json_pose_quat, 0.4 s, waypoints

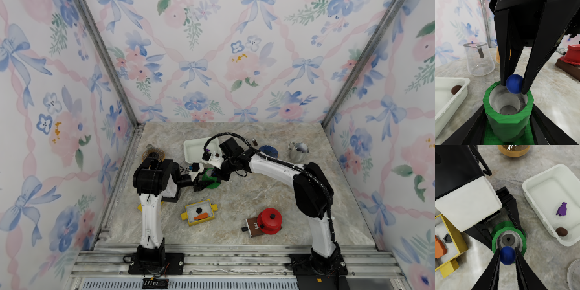R 352 93 86, 17 57 -80, 95 -30 -1, 24. L 359 113 44, 25 -96 -9, -97 -25 0, 58. Camera -120 83 879, 63 0 -78, 0 -100 1
{"right": {"position": [0.352, 0.093, 0.086], "rotation": [0.189, -0.766, -0.562, -0.249], "gripper": 0.024}, "left": {"position": [0.359, 0.113, 0.044], "rotation": [0.411, 0.584, -0.453, 0.534], "gripper": 0.058}}

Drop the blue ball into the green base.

{"right": {"position": [0.358, 0.103, 0.095], "rotation": [0.204, -0.750, -0.567, -0.274], "gripper": 0.000}, "left": {"rotation": [0.411, 0.583, -0.453, 0.535], "gripper": 0.017}}
